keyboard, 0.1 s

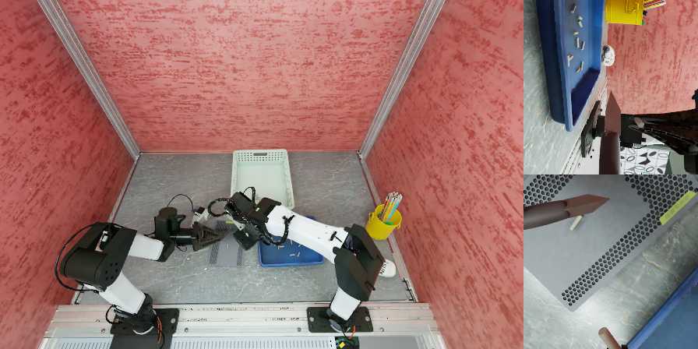R -49 768 354, -21 96 17, 71 3 71, 5. L -146 786 369, 99 14 4, 14 -99 3, 10. Camera 888, 0 77 64, 100 0 0

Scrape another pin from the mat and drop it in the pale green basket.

R> f2 q1 x5 L> d3 s2 e1 x10
